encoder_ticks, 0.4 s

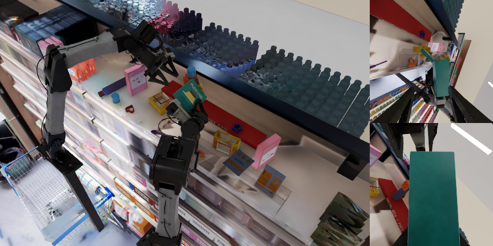R joints 27 105 40 74 -6 -50, 426 -65 247, 83 53 16, 24 -60 76, 36. L joints -16 112 111 -52 45 -51, 428 58 298, 22 -79 -57, 23 -52 82, 64. Camera -190 -532 1023, 50 42 -75, 64 -77 0
2354,3244,2507,2889,1984,1483,36,1868,3318,3306,1452,2558,1466,64

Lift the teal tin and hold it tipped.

2301,3258,2498,2916,1806,1428,0,1839,3298,3260,1511,2580,1374,64
